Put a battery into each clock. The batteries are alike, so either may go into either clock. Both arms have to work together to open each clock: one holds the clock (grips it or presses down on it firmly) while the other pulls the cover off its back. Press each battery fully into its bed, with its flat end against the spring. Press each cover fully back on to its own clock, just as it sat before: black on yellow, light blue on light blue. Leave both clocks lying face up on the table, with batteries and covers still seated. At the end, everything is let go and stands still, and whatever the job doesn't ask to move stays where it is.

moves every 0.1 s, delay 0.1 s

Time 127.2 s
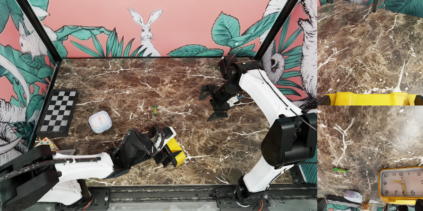C558 R548672351458591498522508403096 L517680320580540545549500413096

L500510501498499503500
L500508501
L500503501
L499502501
L499502501
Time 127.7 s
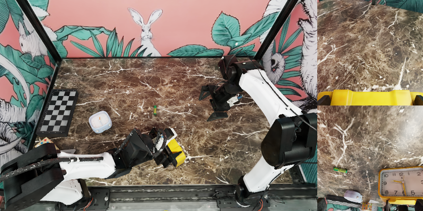C558 R548672351458591498522508403096 L517683320579542545549500413096

L499503501
L499502501
L499502501
L499502501499500501474
L499502500499500501474
L499502500499500501484
L499502500499500501484
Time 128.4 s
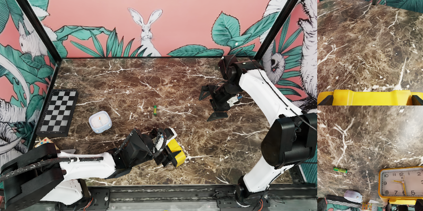C558 R548672351458591498522508403096 L517683320579542545549500413087

L499502500499500501484
L499502500
L499502500
L499502499
L499502499
L500502499
L499502500
L499502500
L499502499
L499502499
L499502499
L499502500
L500502499
L499502499
L498504497498500503490
L496506496497501505490
L494503492495504509490
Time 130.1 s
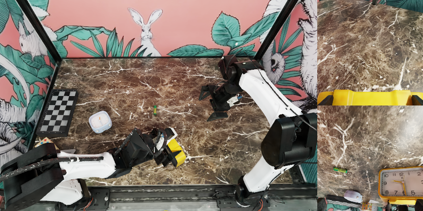C558 R548672351458591498522508403096 L517683320579543545549500413087

L492499490494507511490
L490501489490513517490
L488501491488517521490
L488500496488519523490
L487499496489521524490
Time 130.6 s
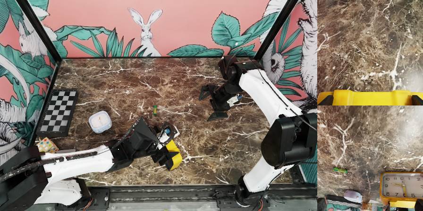C558 R548672351458591498522508403096 L515683319573561531541498409087

L489499498491522525490
L489497500493522526490
L487498503497523529490
L484497505499525531490
L482501505501528535490
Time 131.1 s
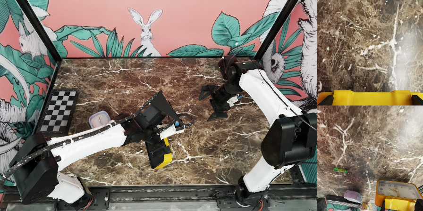C558 R548672351458591498522508403096 L510684320549587507522496402087

L478505504502531539490
L476512504505534543490
L474517504508537546490
L475523502512537546490
L475525505515536544490
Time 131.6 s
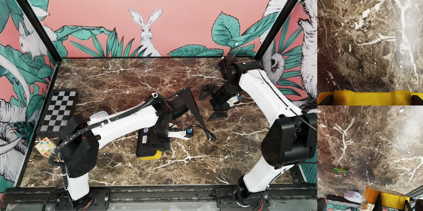C558 R548672351458591498522508403096 L506689323501600499487499401087

L478524506516531536490
L484522509516526528490
L490515507512518518490
L491513501507513513490
L494507502504508508490
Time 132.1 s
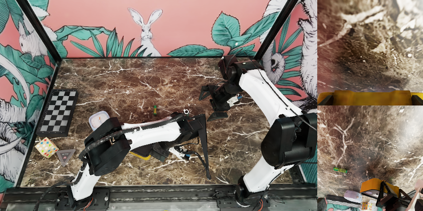C558 R548672351458591498522508403096 L500700321466593515457499410087

L497503503503506505490
L499501504503505503490
L499500504503504503490
L500503504503504502490
L502505505503504501490
